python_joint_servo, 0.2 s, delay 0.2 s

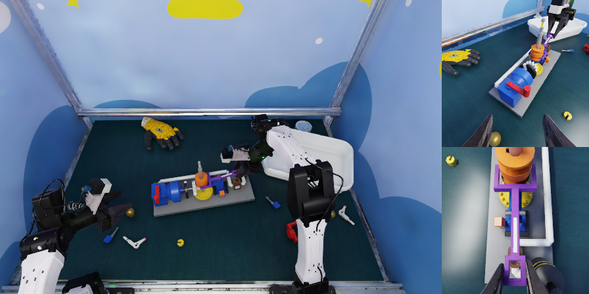R joints 13 121 106 -74 -34 -87, 384 -124 123, -10 55 -83, 99 17 -1, 22. L joints 17 42 32 -32 55 36, 234 236 196, 65 -65 -39, -71 -71 0, 55. Camera -125 -58 883, 64 -1 -77, -1 -100 0
right.servo_j([0.225, 2.112, 1.845, -1.285, -0.591, -1.520])
right.gripper.move(0.022)
left.servo_j([0.301, 0.736, 0.564, -0.557, 0.958, 0.622])
left.gripper.move(0.055)

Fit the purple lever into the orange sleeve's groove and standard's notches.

right.servo_j([0.202, 2.110, 1.788, -1.234, -0.656, -1.543])
right.gripper.move(0.000)
